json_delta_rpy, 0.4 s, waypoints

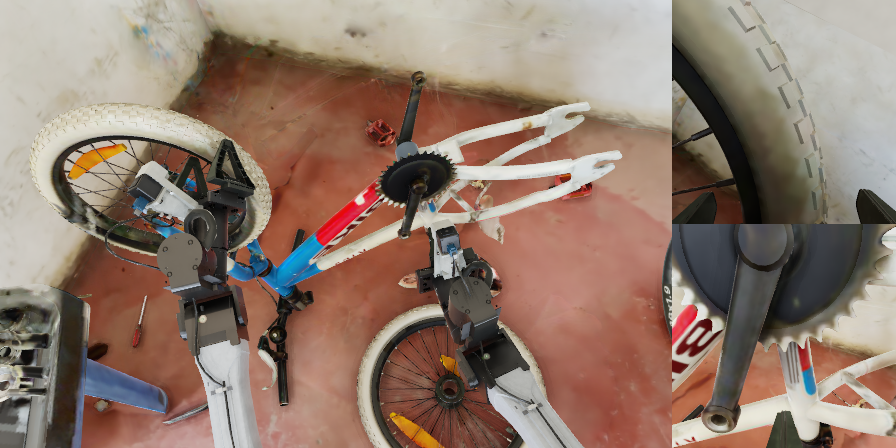R 439 -9 359, 95 31 -3, 31 -95 1, 0. L 441 317 580, 95 8 30, -10 -84 53, 84. Camera -8 1 1117, 52 18 -84, 10 -98 -15

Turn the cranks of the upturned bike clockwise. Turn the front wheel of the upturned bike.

{"right": {"position": {"x": 21.2, "y": 3.6, "z": 5.4}, "rotation": {"roll": 0.7, "pitch": -0.7, "yaw": 0.0}}, "left": {"position": {"x": 16.0, "y": -3.7, "z": -1.8}, "rotation": {"roll": 0.5, "pitch": -0.1, "yaw": -0.6}, "grip": 0.92}}
